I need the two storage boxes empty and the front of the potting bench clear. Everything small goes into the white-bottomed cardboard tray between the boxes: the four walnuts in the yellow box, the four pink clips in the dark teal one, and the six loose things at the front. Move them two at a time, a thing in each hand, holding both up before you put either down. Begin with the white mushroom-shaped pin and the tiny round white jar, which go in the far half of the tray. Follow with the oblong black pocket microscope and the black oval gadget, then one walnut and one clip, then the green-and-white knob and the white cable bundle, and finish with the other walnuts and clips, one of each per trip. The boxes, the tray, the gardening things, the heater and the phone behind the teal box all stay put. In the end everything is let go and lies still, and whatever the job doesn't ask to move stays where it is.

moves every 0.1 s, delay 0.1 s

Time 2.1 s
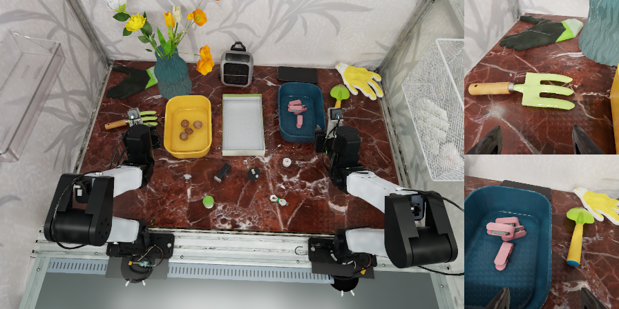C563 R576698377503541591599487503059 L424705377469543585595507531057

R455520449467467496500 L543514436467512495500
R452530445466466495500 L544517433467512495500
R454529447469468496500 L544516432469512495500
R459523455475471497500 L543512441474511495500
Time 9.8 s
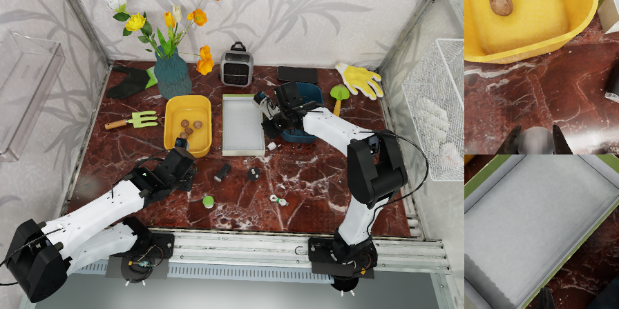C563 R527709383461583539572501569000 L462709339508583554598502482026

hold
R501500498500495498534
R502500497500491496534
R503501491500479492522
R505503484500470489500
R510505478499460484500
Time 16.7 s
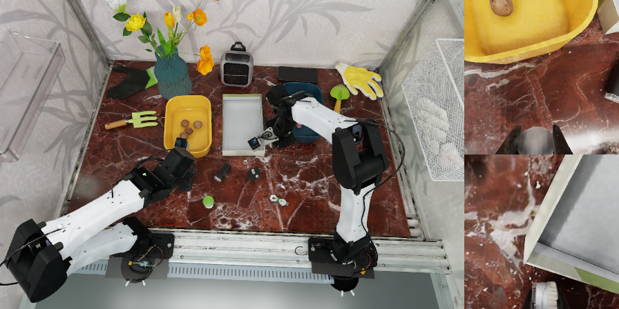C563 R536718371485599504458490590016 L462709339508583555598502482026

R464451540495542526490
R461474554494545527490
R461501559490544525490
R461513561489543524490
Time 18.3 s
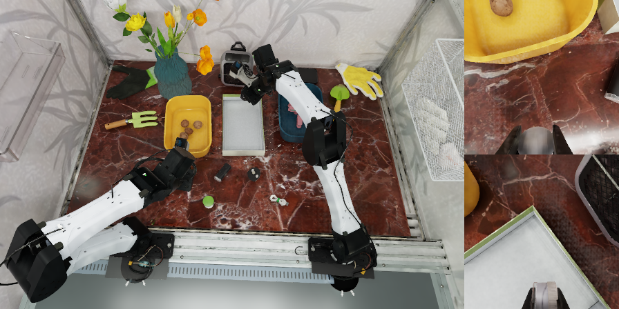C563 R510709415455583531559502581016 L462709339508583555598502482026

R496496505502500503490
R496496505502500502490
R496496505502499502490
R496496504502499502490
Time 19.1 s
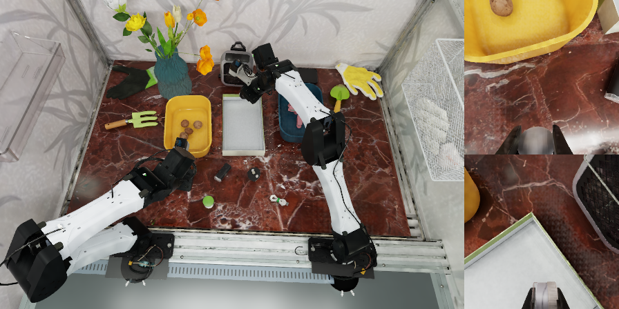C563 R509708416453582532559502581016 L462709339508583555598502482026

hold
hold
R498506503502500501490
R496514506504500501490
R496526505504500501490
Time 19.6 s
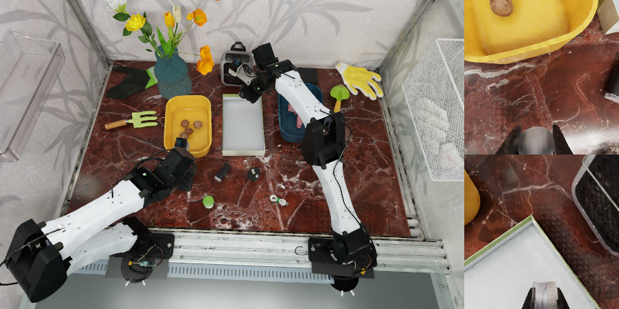C563 R509708417452581533559502581016 L462709339508583555598502482026

R497530504503500501490
R498525503503500501490
R498519502503500501490
R499516499501500500490
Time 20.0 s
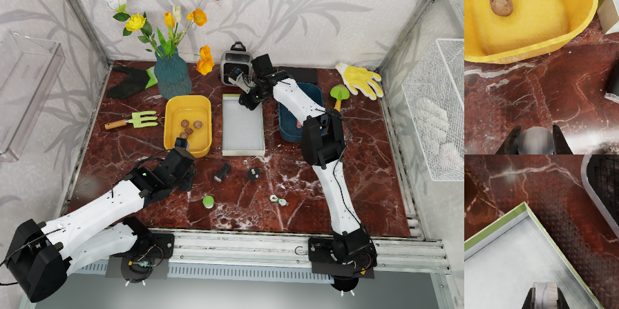C563 R508719418452581533559501581016 L462709339508583555598502482026

R501515495499500499490
R501508496499500499514
R501508495499500499514
R501506495499500499512
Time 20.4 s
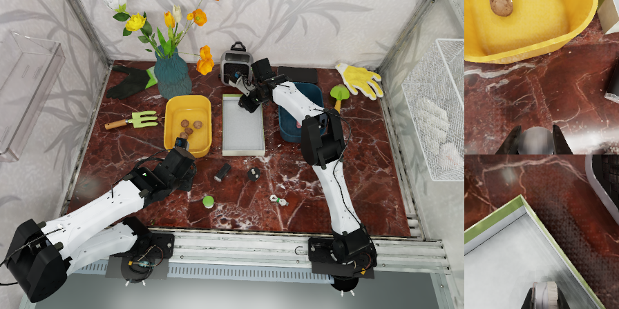C563 R508722418452581534559501581022 L462709339508583555598502482026

R501506495
R501504495
R501503496
R501492496
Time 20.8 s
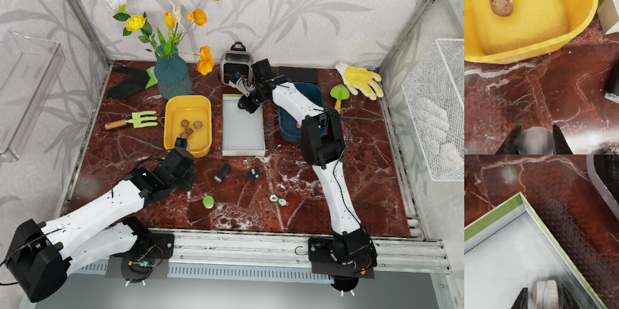C563 R509723417452581534559501581028 L462709339508583555598502482026

R500479497
R501462493498498499500
R500445491497496499500
R498427481503483502500
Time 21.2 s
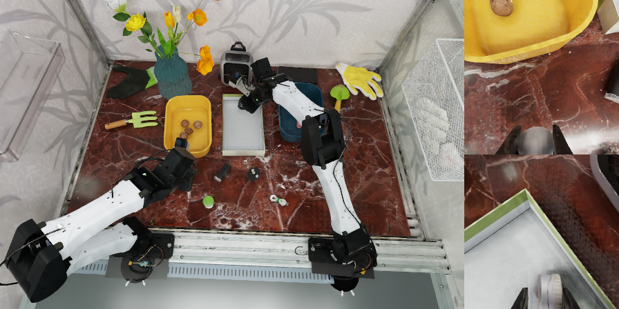C563 R509719416453582532558502581028 L462709339508583555598502482026

R496422469507470505500
R503450445509461504500
R507464434514458505500
R515482420513458505540 L506495505499499501490
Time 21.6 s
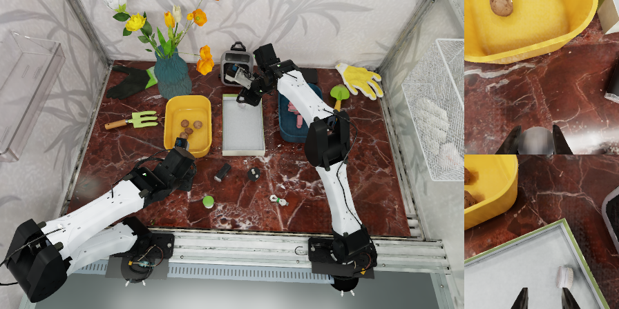C563 R507705406443580521535500594028 L462709339508583555598502482026

R517488423514459506540 L513490510
R517496425512460506528 L523482518500496500490
R519502424510461506508 L526477523501493500490
R519501428509464505500 L534479536502492499490
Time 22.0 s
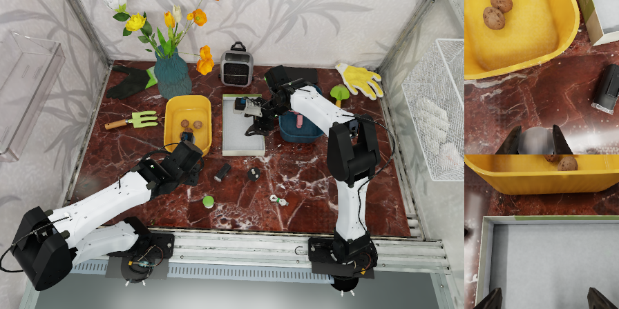C563 R513707379438578501497496600073 L468705343508584554598503482026

R517499431507467505500 L540482546502491499490
R514494440506472505500 L542494554500494499490
R513492445505475504500 L543503557500496499490
R510491452503479503500 L536510559499497499490
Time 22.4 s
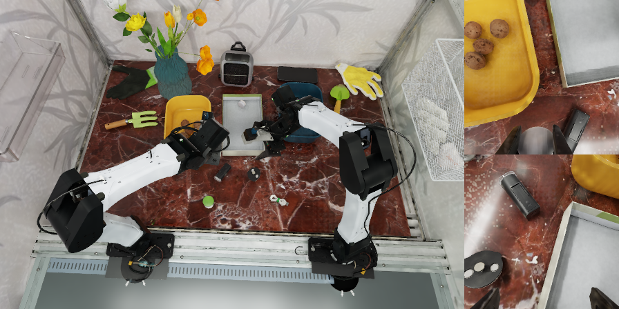C563 R519710360438577487468490594075 L483700357505583555599503487026

R509491457502482502500 L530514560498496500490
R507492468500488501500 L523514563498496500490
R507493475499493500500 L521514564497497500490
R505492482498496500500 L516515564497497501490
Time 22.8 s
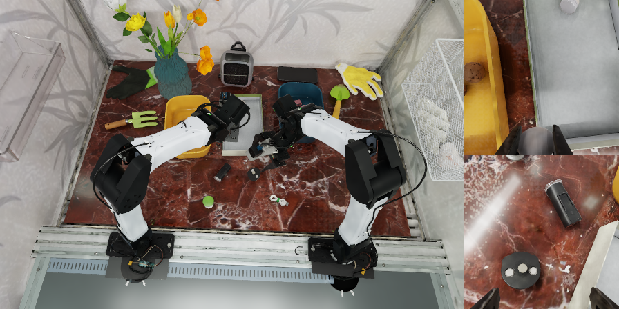C563 R521710350440577480453486587075 L495703378501584555600503493026

R504492486498498500500 L512517563496498501490
R503491489 L506519557495498502490
R503492489 L502520552494498502490
R503492490 L498520544494498503490
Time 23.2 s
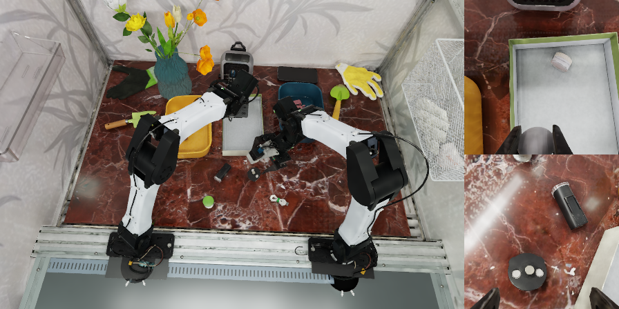C563 R521710348440577479452486586075 L501705401499583556600502499026

R503492490 L496520539494499503490
R502493492 L494520530494499503490
R502496494 L493519525494499503490
R501499495 L493517519495499502490
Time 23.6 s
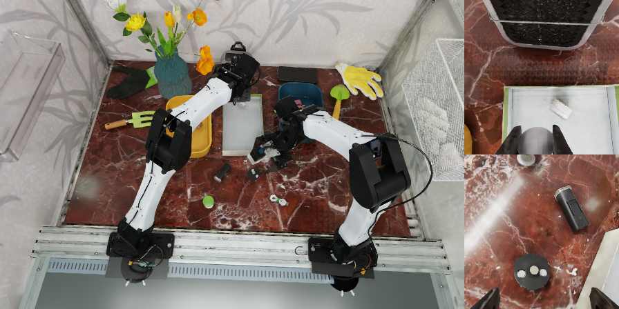C563 R522709347440577479451486586075 L502706417497582557600502503026

R500500497 L495515516497499501490
L495516507496500501490
L495517502496500501490
L495517499495501502490
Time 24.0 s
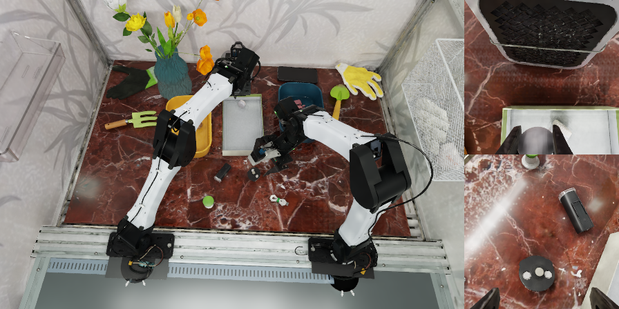C563 R522708346441577477451488586075 L503706422497581558600501504026

L495517499496501501490
L495517499496501501490
L496517499496501501490
L496515499496501501490
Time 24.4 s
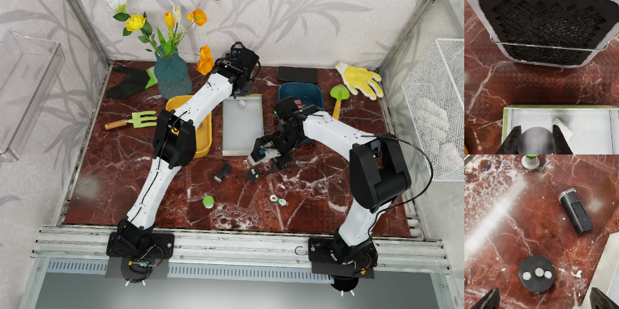C563 R522708345440577477451488586075 L502707422496582557600501504026

L498513499497501501490
L499510498
L500506498
hold
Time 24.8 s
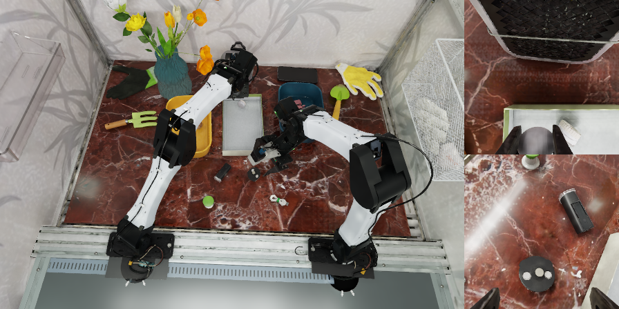C563 R522708345440577477451488586075 L501710422496584555600503504026

L501498501
L501497501
L501497501
L501497501
L501497501
L501497501
L501498501
L501498501
L501498501
L501498501
L501498501
L501498501
L501498501
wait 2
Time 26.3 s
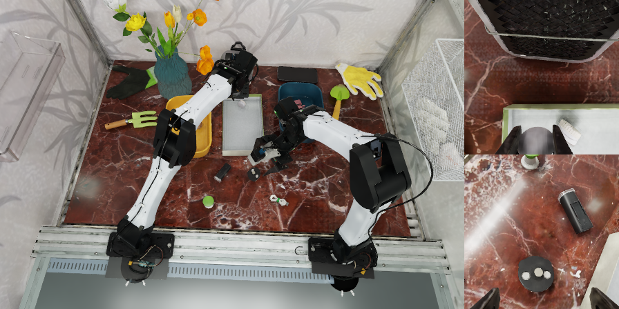C563 R522708346440577477451487586075 L501710422496584555600502503026

hold
L500502499
L499502499
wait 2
L498508501501498500490
L497514503502497499490
L497525503503497499490
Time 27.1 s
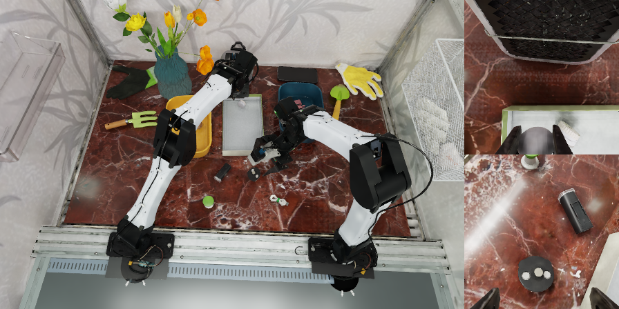C563 R522708346440577477451487586075 L501711422496583555600502503026

L498528504504497498490
L498522505504498498490
L500512506505498498490
L500505505504498498490
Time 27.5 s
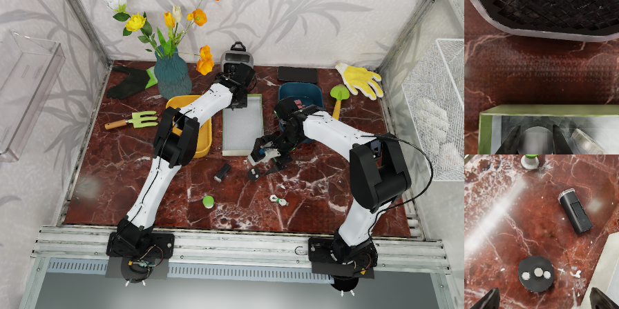C563 R522708346440577477451487586075 L500723421495585553600504504026

L497506501502498499490
L496505499500498500514
L496502499500498500511
L497499500501498500510
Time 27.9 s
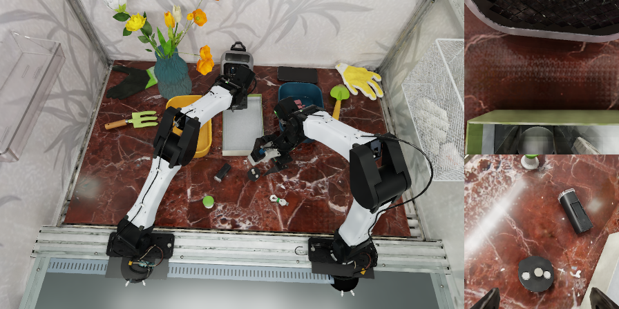C563 R522708346440577477451487586075 L501725421496584554600503504031

L496499500
L497499500
L496499499
L496490499
